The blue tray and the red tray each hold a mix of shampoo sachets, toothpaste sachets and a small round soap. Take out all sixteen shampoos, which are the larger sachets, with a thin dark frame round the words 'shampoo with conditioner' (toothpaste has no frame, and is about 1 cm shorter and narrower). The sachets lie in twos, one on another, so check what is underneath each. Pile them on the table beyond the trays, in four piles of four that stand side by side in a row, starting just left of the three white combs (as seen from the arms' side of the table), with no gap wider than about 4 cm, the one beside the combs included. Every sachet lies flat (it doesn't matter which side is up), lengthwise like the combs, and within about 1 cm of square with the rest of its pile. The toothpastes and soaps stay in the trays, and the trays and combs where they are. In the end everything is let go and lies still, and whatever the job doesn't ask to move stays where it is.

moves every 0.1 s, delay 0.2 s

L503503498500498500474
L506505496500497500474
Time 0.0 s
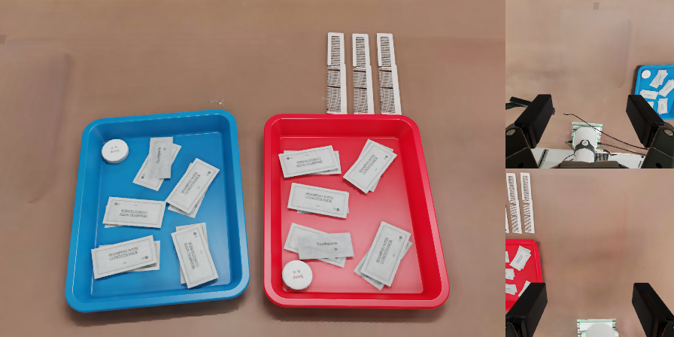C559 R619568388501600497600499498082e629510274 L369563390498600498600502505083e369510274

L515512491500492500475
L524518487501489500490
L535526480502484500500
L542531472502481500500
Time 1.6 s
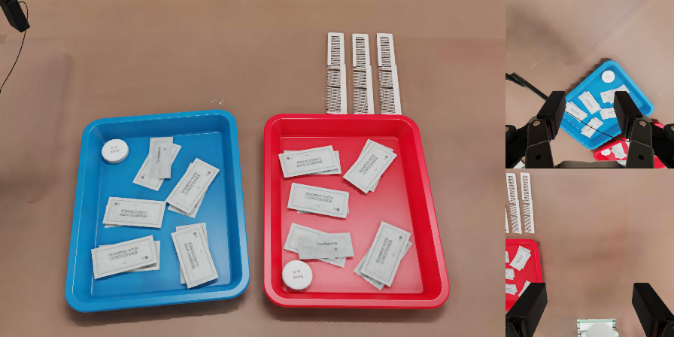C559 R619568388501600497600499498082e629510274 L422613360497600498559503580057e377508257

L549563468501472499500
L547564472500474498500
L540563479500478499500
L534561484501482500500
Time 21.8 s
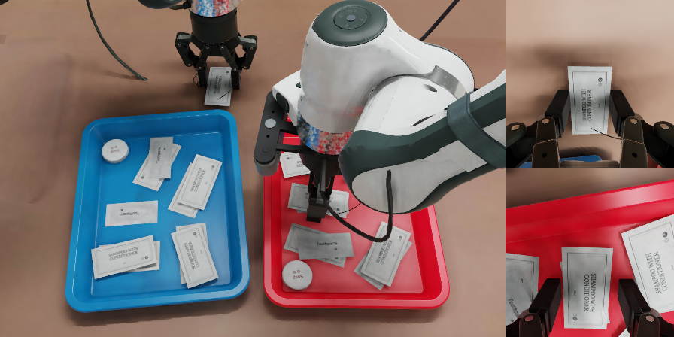C559 R525675340500600499518501598057e599527295 L484676401500600500600500491046e402567322

R502503496501503500500
R502502496501503500500
R502502496501503501500
R502503496500503501500
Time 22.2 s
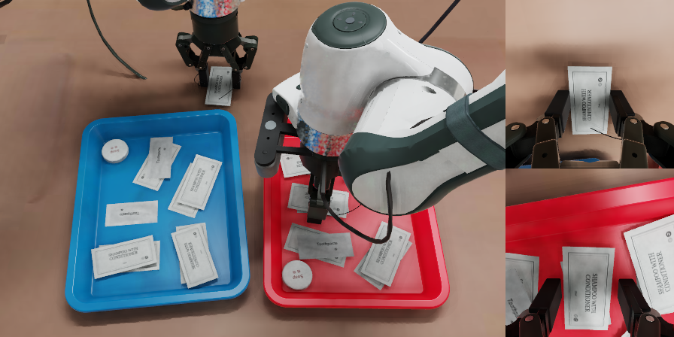C559 R525676340501600499517501598057e598528295 L484676401500600501600500491046e402568322

R502503496500504501500
R503504496500503500500
R503504496
R503505496
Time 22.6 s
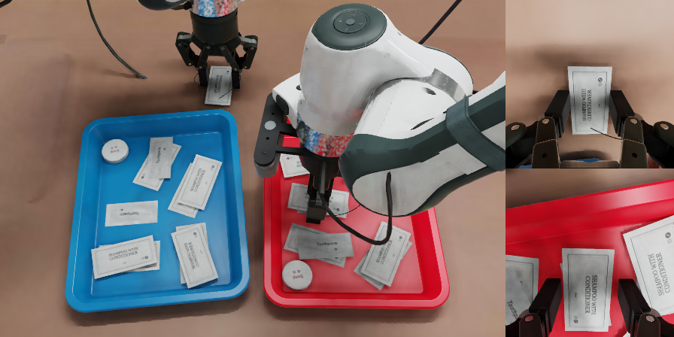C559 R524676340500600499518501598057e598528295 L484676402500600501600500491046e402568322

R503505496
R503505496
R504505496
R503505496
R504505496
R504505496
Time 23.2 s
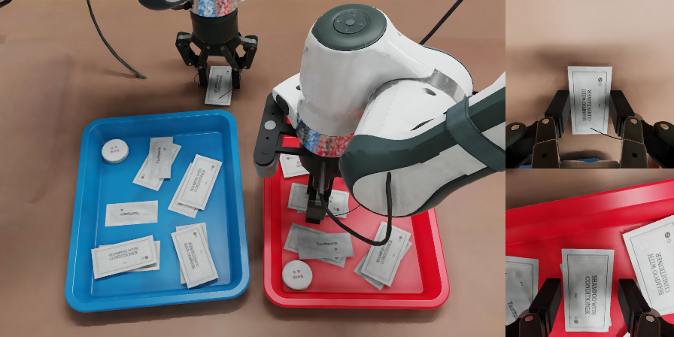C559 R524676340500600500519500598057e598528295 L484676402500600501600500491046e402568322

R504505496
R504505496
R504505496
R504505496
R504505496
R504505496
R504505496
R504505496
R504505496
R504502496
R504499496
R504497496
R504496496
R504496496
R504496496
R504496496
R504496496
R504496496
R504496496
R504496496
R502496497
R501496499
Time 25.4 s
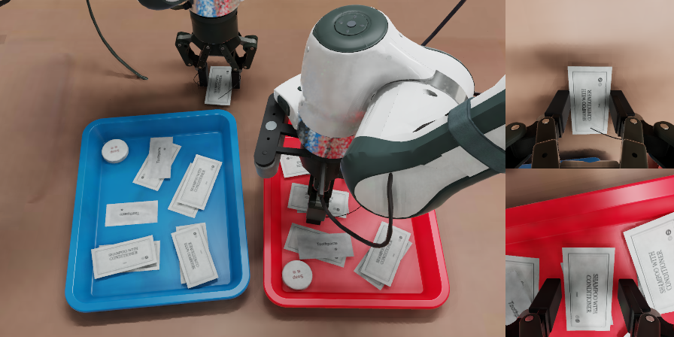C559 R525676339500600500520500598057e598527295 L484676401500600501600500491046e402567322

R499496500
R498497501
R498497501
R498498501
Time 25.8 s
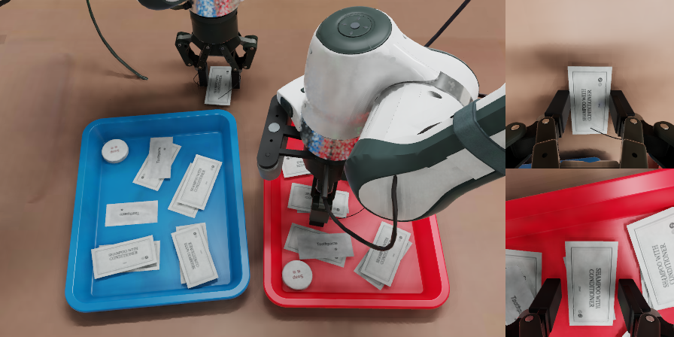C559 R526675338501600500520500598057e599527294 L484676401500600501600500491046e402567322

hold
hold
hold
hold
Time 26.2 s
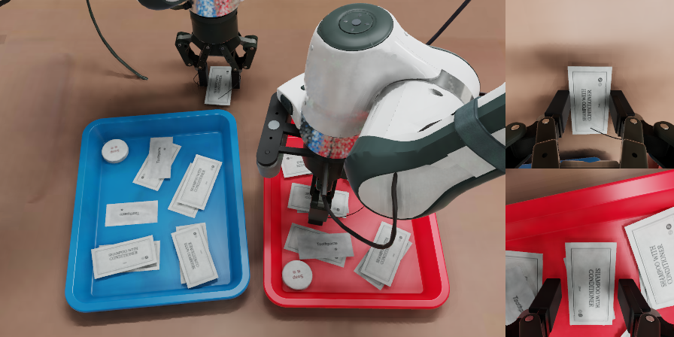C559 R525675338500600499521501598057e599526294 L484676401500600501600500491046e402567322

R500501500500499500479 L500501500500500500514
R500501500500499500479 L500501500500500500512
R500501500500499500480 L500501500500500500512
R500501500500499500490
R500501500500499500491
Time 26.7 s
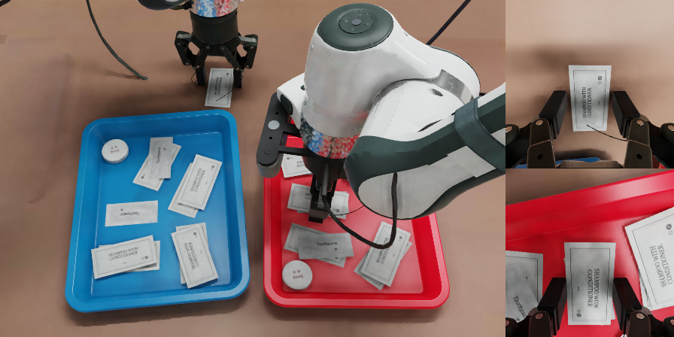C559 R525675338500600499521501598046e599526294 L484676401500600501600500491056e402567322

R500501500500499500491
R500501501
R500501500
R500501500
hold
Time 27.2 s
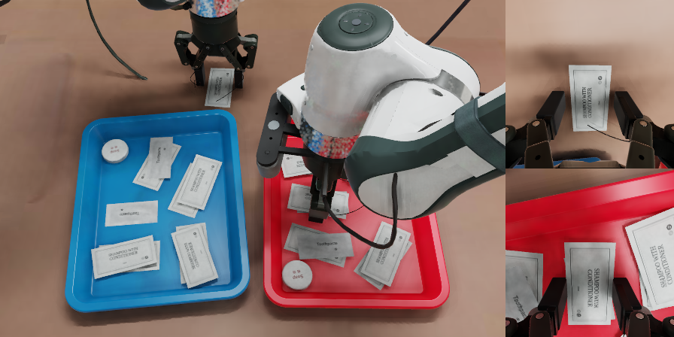C559 R525675338500600499520501598046e599526294 L484676401500600501600500491058e402567322

hold
R500496501 L501495500
R500491501 L501490500
R500481502500501500490 L499479495500499500500
R501472503500503500490 L497470489500498500500
R503466515500511500490 L490467471499496500500
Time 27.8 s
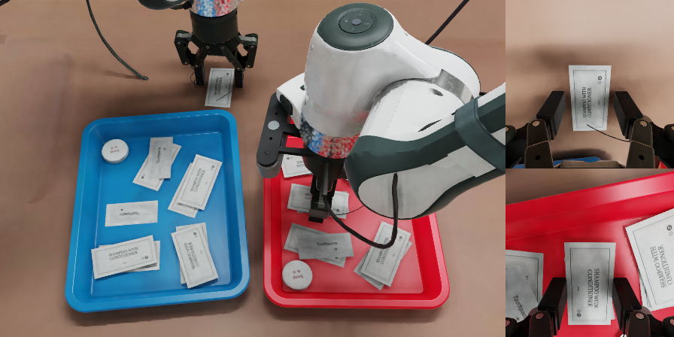C559 R525674338500600499520501598046e600526294 L484675401500600501600500491058e402566322

R506465527500518500490 L483467455499494500500
R506474545501530499490 L478476435499491500500
R504484559501540499490 L474484421499489500500
R495494572500550499490 L473491407500488500500
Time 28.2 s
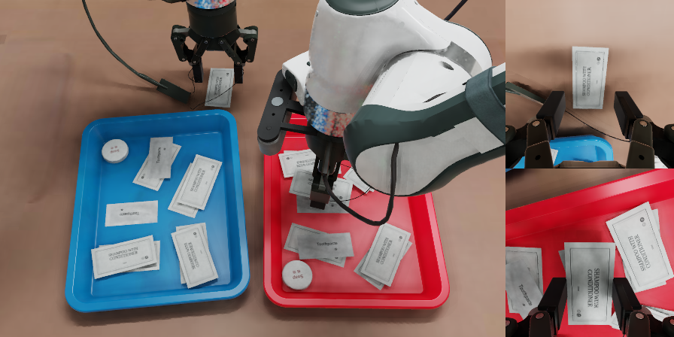C559 R526666342500600499530501596046e602524292 L484668395500600501600500497058e399557319

R485501580500555500490 L474494399500487500500
R469508585499558500490 L478494395500487500500
R455512587499559500490 L481493395501487500500
R443517584499556499490 L488491401501487500500
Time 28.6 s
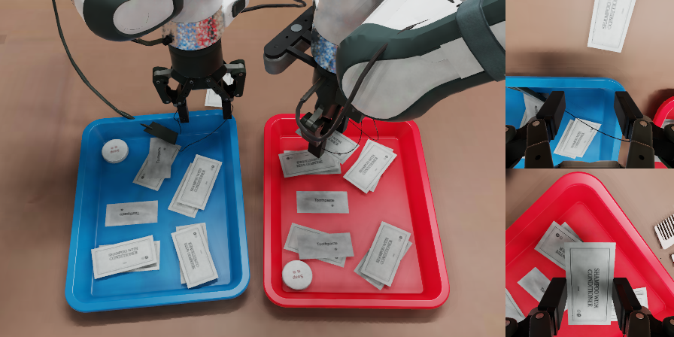C559 R529660359500600500565500576046e603525294 L479666374500600500600500509058e394541312

R436519581500553499490 L493490407502487500500
R437524571500546499490 L498494420502489500500
R442528562501539499490 L503498430503491500500
R457528545501527498490 L506501449502494499500
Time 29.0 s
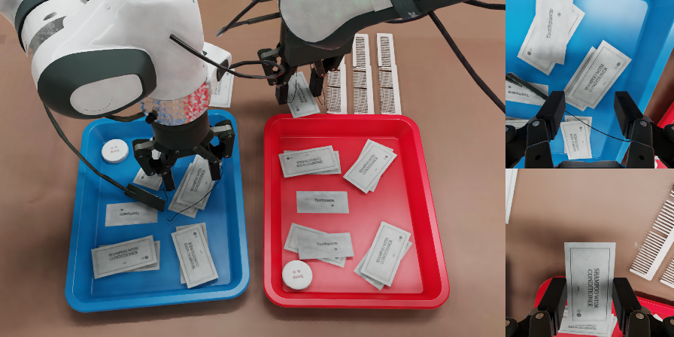C559 R516661384499600498597502522046e592542306 L475667341500600498597501526058e392526298

R470525532502517498490 L508503463502496499500
R482518521502510499490 L508500481501498498500
R489510514502507499490 L508497493
R494503509502505498490 L507495500
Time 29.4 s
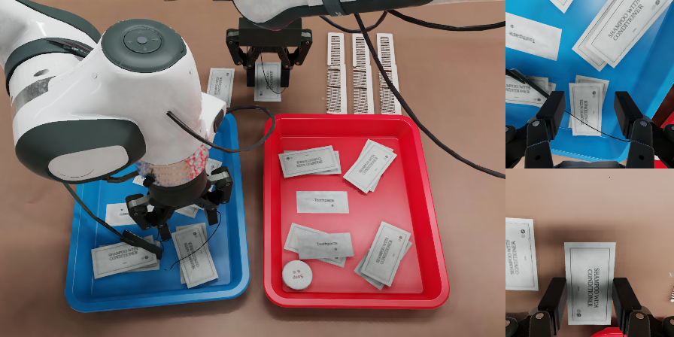C559 R505668395499600498600501498046e583561312 L475669324498600499594502534058e394522291

R496500506502505498490 L507494502
R497501505502504498490 L508494501
R497503504502504498490 L506494500
R497504504502503498490 L505495500
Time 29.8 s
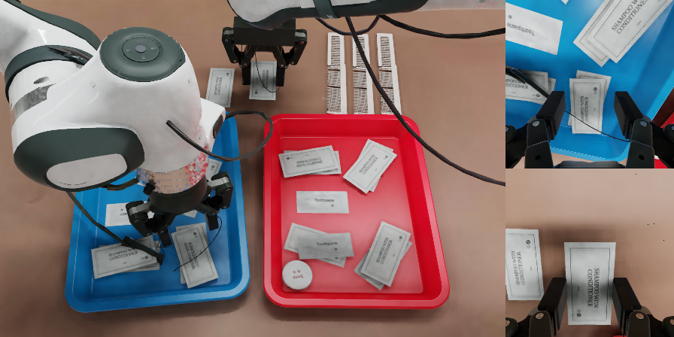C559 R503668397498600498600502495046e582565313 L475669323499600499594501535058e394522290

R497505503 L503497499
R498504502 L502498498
R500502502 L501500498
R502500502
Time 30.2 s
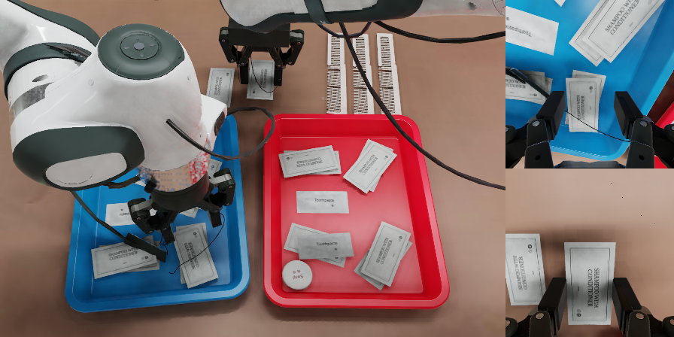C559 R502669397500600500600500493046e580567313 L476668323500600501594500535058e394521290

R502498501
R502498500
R501498499
R501499499
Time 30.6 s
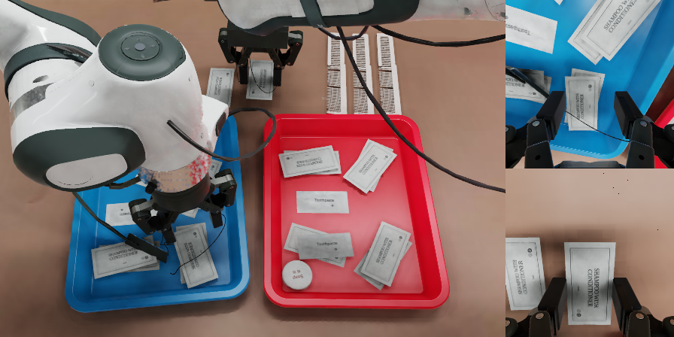C559 R502670398500600500600500492046e580568313 L477668323500600501594499534058e394521290

R501499499
R501499499
R501499499
R501499499
R501499498
R500499498
R500499498
R500499498
R500501498 L500502496
R500503498 L500504493
R500506499 L501508487
R501510499 L502511483
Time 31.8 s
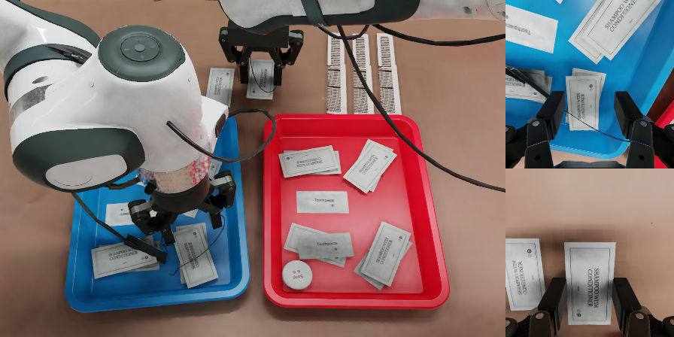C559 R502669398500600500600500492046e580568313 L476668323500600500594500534058e394521289

R501513499 L503513482
R500516500 L504515483
R499516501 L504515489
R498515502 L503515494502497500500
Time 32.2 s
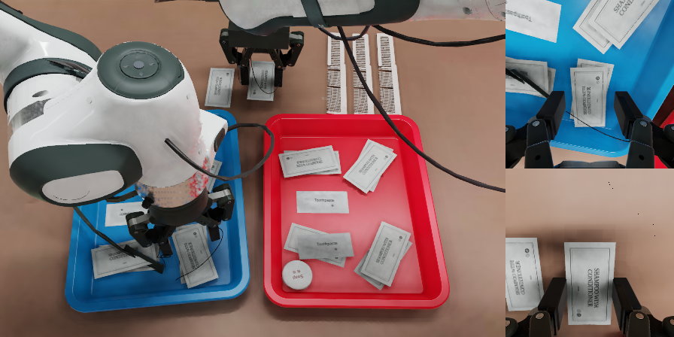C559 R503670398500600500600500492046e580568313 L476670318500600499595501532058e394521289

R497513503 L503514499502497500500
R496511504 L503513501502498500500
R496510504 L504511502
R496509505 L504510503
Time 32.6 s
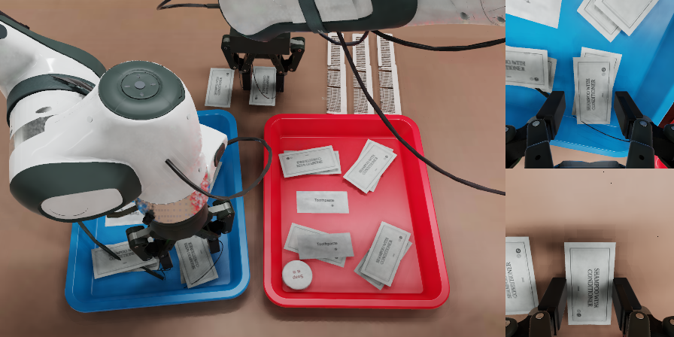C559 R504673397501600499600499492046e580569313 L475672315499600499594501533058e396522289

R495508505 L505509503503498499500
R495508505 L505508503503498499500
R495507505 L504507503
R495507505 L504507503
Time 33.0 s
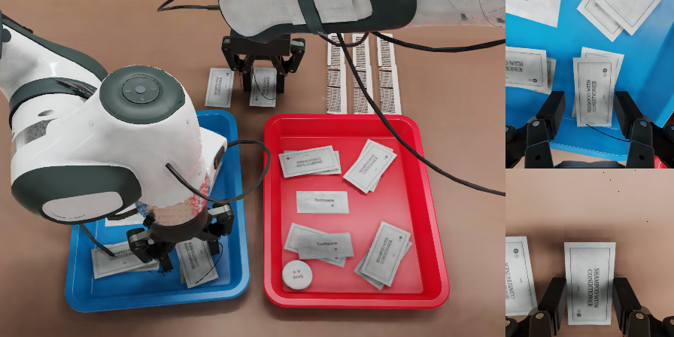C559 R504673397501600498600498492046e580569313 L475674315499600498594501533058e396522290

R496507505 L503506503
R497505504 L503506503
R498502503 L503506501
R498500502 L503504501
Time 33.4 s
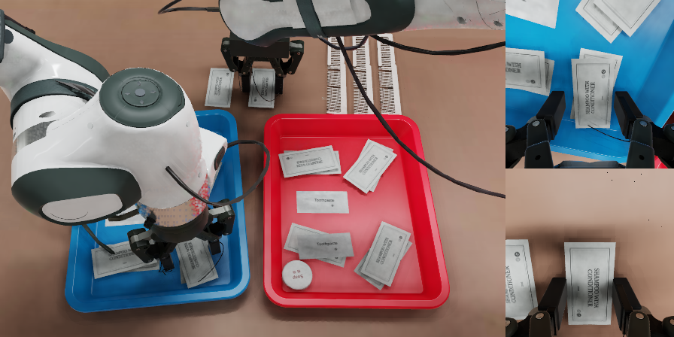C559 R503675397501600499600499492046e580570313 L476674315500600499594500533058e396523290

R498498502 L502502501
R499498502 L502500502
L502499503
L502499502
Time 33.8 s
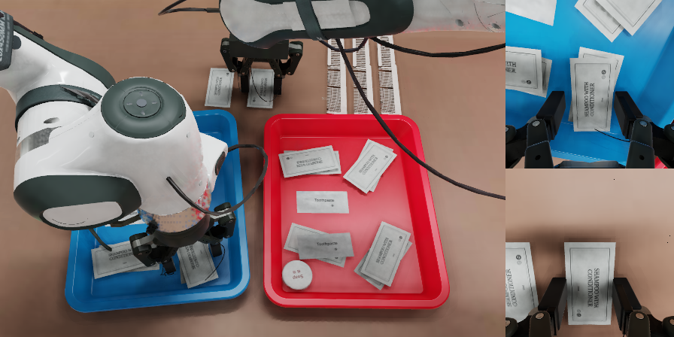C559 R502675398500600500600500492046e580571313 L476676315500600501594500534058e397523291

L501499502
R502501499
hold
hold
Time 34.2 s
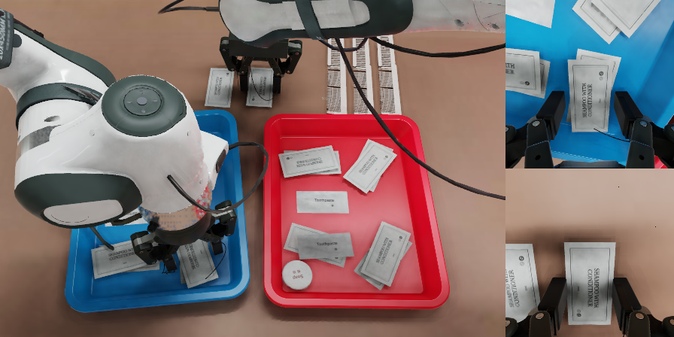C559 R502675398499600500600501492046e580571313 L477675315500600501594499535058e397523291

hold
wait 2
R501499499499500500514 L500500500500500501479
R501499499500500500512 L500500500500500501479
R501499499500500500512 L500500500500500501480
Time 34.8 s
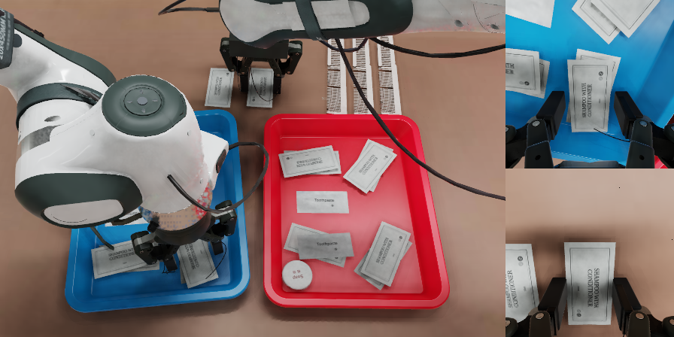C559 R502675398500600500600500492046e580571313 L477675315500600501594499535057e397524291

R500499499500500500505 L499500499500500500491
L499500499500500500491
L500500499500500500491
hold
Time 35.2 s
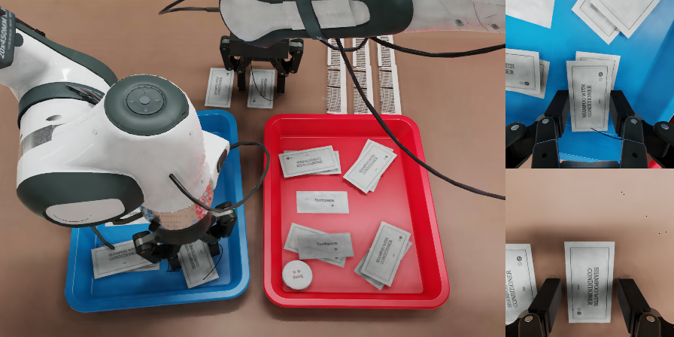C559 R502675398500600500600500492057e580571313 L477675315500600501594500535046e398524291

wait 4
R501494499 L499495500
R501490499 L499490500
R505481496500501500500 L499481502
R509474492499503499500 L499472505500501500490
R523471480499508499500 L500465516499503500490
R535470469499513499500 L499462527499505500490
R550477456499519499500 L499469544500508500490
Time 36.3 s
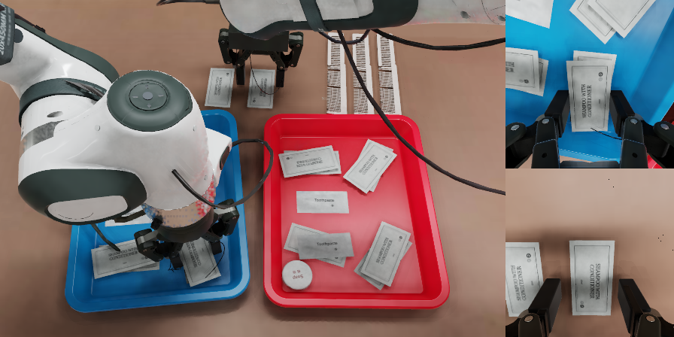C559 R502671399499600501600501492057e581567313 L478673316500600501594500535046e397523290

R562484446499523500500 L500479555499509499490
R573491438499526500500 L503488565498511499490
R581496434500528500500 L506495573497513499490
R582498433500529500500 L510501581496514499490
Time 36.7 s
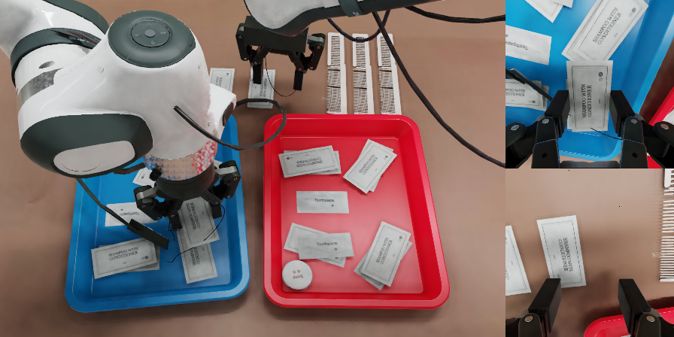C559 R512664390499600500597501477057e586550308 L477665330499600503596500529046e394522291

R580498434500529500500 L514505586496515499490
R571500441501527500500 L516507589496515498490
R562502448501524501500 L517507591497516498490
R545504462502519501500 L516506589497516498490
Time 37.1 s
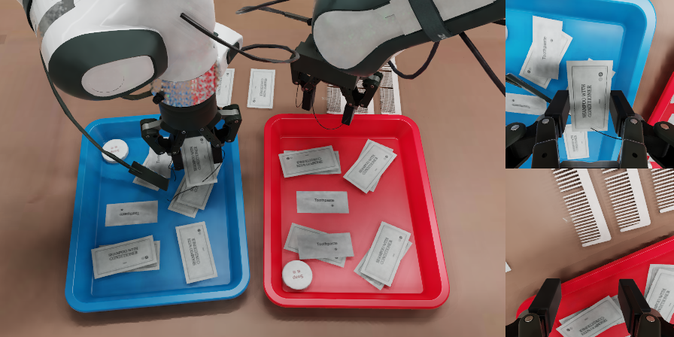C559 R530665375500600499590499456057e595532299 L477663350498600503598501519046e394527298

R532505472502515501500 L516504586497515498490
R518503485502511501500 L515505578498514498490
R509501493502508502500 L515505572498513498490
R504499498502506502500 L515510558498511498490
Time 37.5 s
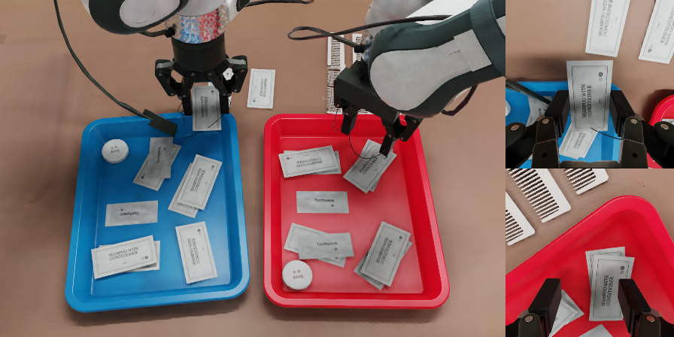C559 R546667362501600498581498441057e602523291 L480664380499600502600501504046e397542311

R502497500502505501500 L515514547499510499490
R503497501502505501500 L514514530499508499490
R502497501502505501500 L512512518499506498490
R502497500501504501500 L509506510499505498490
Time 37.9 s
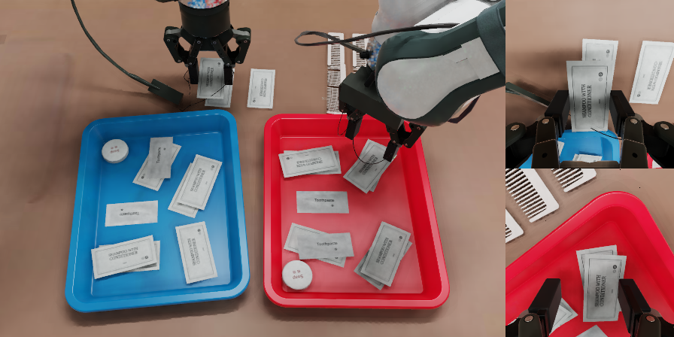C559 R547667360501600498579499439057e602523290 L481667396499600501600501496046e400555318

R502498498 L506500506500504499490
R501498498 L503495505500504499490
L503493504500504499490
L502494503500504499490
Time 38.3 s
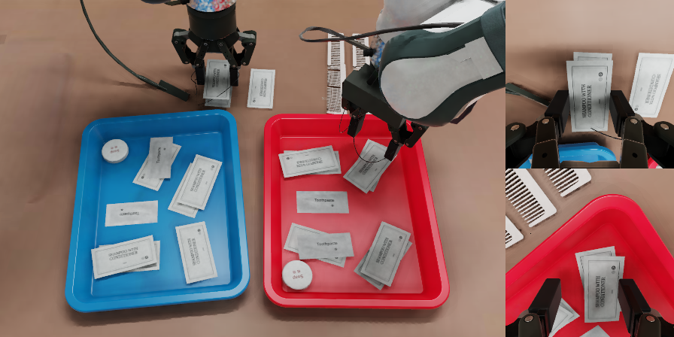C559 R548667361500600499577500436057e603522289 L483671399499600501600501494046e402561320

L502494503499504499490
L501495502499503499490
L502497501
L503499499
